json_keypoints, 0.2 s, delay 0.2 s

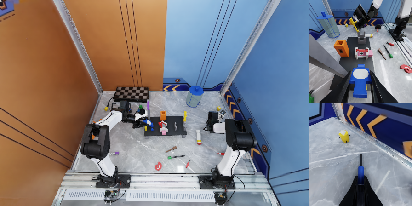R 411 -426 18, 56 -58 -60, -72 -69 0, 13. L 324 113 149, 3 -90 -43, -100 -4 1, 40. Camera -131 52 897, 64 1 -77, 1 -100 -1
{"right": {"points": [343.8, -356.9, 89.9, 422.3, -414.7, 18.0, 398.7, -437.4, 17.9]}, "left": {"points": [320.8, 221.7, 200.3, 294.2, 112.3, 149.1, 353.8, 114.4, 148.4]}}

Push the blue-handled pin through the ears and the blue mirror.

{"right": {"points": [336.6, -350.1, 125.0, 406.3, -413.4, 50.1, 391.6, -426.9, 50.5]}, "left": {"points": [319.6, 221.9, 181.9, 312.9, 113.2, 130.5, 332.8, 113.9, 130.3]}}
